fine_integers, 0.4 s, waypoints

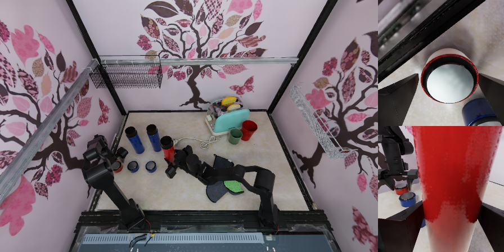R 286 161 146, 59 78 -19, 80 -60 0, 59. L 282 494 21, -3 -2 -100, 81 -59 -1, 78. Camera -113 51 881, 63 0 -77, -1 -100 -1
28551,16082,14586,-18501,-9225,-15276,5875,28160,49408,2083,27988,14148,-587,7780

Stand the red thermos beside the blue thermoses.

28551,16082,14584,-18517,-9236,-15264,4383,26147,42328,14780,29409,8789,2308,7764
